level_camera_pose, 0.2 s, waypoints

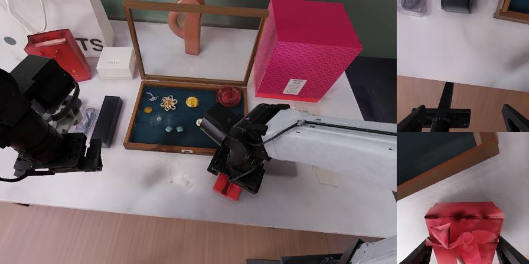R 100 524 172, -1 100 -1, 89 0 -46, 76. L -248 421 158, 0 100 0, 100 0 8, 94. Camera 553, 2 86 51, 100 -3 0
R525631293499600499589500454076 L438605289500600500600500508094

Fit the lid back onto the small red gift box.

R527618291500600500589500454095 L438605289500600499600500508094
